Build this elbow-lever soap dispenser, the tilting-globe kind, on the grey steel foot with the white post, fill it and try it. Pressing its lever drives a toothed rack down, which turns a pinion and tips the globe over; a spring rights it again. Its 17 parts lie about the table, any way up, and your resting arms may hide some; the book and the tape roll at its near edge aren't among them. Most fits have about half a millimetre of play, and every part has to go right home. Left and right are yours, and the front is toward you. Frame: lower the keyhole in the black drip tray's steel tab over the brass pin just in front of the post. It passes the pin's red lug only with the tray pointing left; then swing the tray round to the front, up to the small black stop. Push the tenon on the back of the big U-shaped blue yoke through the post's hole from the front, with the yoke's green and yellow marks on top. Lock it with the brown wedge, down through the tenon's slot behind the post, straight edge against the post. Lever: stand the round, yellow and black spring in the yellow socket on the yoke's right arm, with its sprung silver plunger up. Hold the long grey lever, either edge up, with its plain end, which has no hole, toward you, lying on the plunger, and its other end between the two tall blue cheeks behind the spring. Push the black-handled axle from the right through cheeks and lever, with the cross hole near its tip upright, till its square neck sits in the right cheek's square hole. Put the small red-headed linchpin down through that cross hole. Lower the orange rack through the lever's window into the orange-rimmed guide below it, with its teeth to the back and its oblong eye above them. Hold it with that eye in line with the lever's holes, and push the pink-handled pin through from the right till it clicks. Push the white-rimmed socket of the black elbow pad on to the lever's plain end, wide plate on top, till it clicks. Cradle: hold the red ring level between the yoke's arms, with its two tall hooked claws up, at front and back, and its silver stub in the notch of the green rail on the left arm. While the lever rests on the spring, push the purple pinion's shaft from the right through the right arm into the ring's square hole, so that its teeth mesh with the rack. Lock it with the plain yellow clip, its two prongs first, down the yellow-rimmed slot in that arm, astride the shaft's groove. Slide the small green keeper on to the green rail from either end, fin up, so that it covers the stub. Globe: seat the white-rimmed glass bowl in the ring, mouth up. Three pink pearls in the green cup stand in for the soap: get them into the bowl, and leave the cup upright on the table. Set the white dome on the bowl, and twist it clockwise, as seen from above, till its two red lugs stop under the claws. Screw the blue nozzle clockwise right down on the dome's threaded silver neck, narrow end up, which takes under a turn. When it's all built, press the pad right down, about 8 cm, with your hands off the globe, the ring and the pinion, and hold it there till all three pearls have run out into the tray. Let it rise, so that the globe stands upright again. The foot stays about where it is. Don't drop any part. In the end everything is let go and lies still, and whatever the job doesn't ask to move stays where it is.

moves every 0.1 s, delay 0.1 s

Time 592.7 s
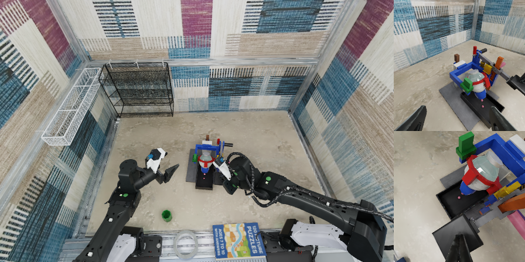C552 R521693337449572546568500574000 L471675349570521568569501428073

R503513497497500496500
R503512497497500496500
R503511497497500496500
R503509496497500497500
R503507496498500497500
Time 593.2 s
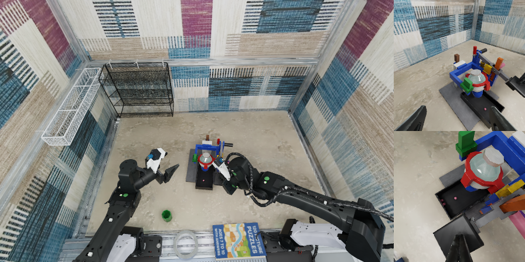C552 R521694338450573546568500574000 L471675349570521568569501428073

R503507496498500497500
R503506496498500497500
R503506496498500498500
R503506496498500498500
R503507496498500498500
